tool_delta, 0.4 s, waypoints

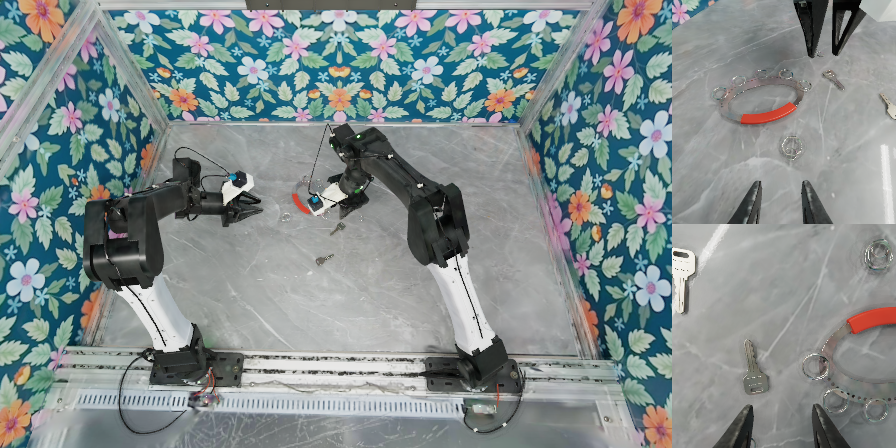R -9 825 507, -31 94 -12, -54 -8 84, 38. L -218 803 510, 84 48 24, 28 -1 -96, 26. Camera 879, -2 87 49, 100 2 0

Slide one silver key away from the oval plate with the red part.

R498482509511498499499 L500500500500500500501
